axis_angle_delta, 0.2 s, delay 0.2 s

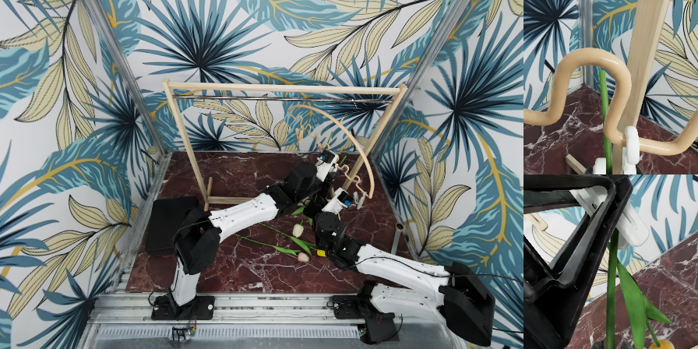R 308 -150 246, 99 -6 -11, -12 -80 -58, 10. L 354 -195 309, 58 -79 -18, -79 -60 9, 19. Camera -106 59 879, 62 -2 -78, -1 -100 2

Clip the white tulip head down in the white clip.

right position: -0.2 -0.1 0.1; rotation: -0.62 0.48 0.62 0.5; gripper: 0.5
left position: 0.2 0.1 0.0; rotation: -0.81 0.45 0.36 0.7; gripper: 0.0
